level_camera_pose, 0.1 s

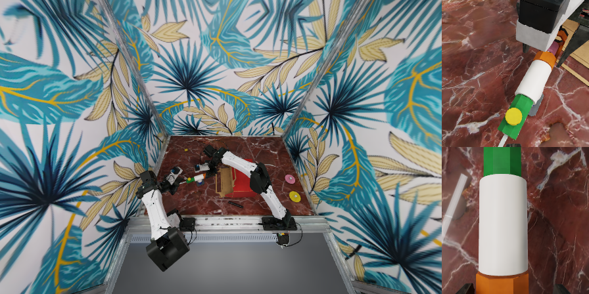R -93 787 392, -48 86 -15, -32 -2 95, 55. L -225 704 312, 53 59 61, 75 2 -66, 0. Camera 890, 1 78 63, 100 -2 0
R477697348452586485468498595055 L444676328553559561575502434000

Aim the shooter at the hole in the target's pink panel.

R476699346453587483466500594056 L444676328554558561575501433000
